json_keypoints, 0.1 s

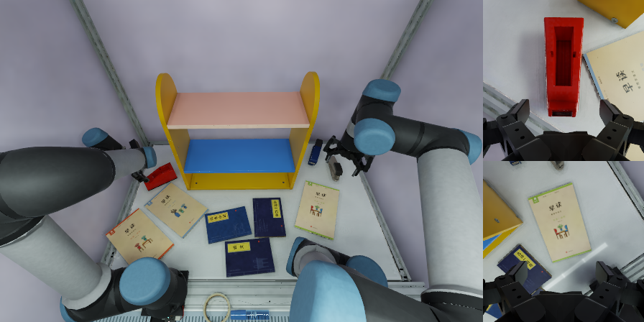R 324 -302 316, -2 1 -100, -65 -76 1, 85. L 461 487 99, 16 -23 -96, -85 -53 -1, 85. Camera -133 32 898, 64 1 -77, 0 -100 -1
{"right": {"points": [326.5, -303.2, 436.3, 357.5, -262.0, 315.9, 289.7, -342.1, 316.7]}, "left": {"points": [442.4, 514.3, 214.6, 416.6, 458.9, 98.7, 505.6, 514.6, 99.8]}}

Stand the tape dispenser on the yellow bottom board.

{"right": {"points": [326.4, -303.2, 436.1, 357.4, -262.0, 315.7, 289.6, -342.1, 316.6]}, "left": {"points": [443.2, 511.3, 191.0, 415.6, 455.1, 76.0, 505.0, 510.1, 75.6]}}
